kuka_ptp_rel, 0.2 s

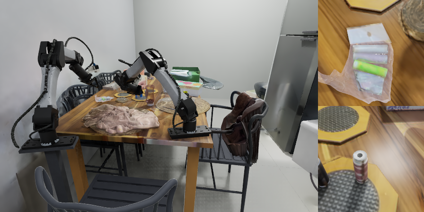R joints 38 138 103 -30 60 60, 498 -110 68, 69 -56 -46, -61 -79 3, 16. L joints -3 127 111 -48 28 42, 523 207 126, 36 -48 -80, -79 -62 1, 93. Camera -727 -57 451, 92 -14 -37, -15 -99 0

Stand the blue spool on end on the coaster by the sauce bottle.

R: PTP_REL {A1 -0.60, A2 0.60, A3 -1.41, A4 4.52, A5 0.34, A6 -3.08}
R: GRIP(12.8)
L: GRIP(93.2)
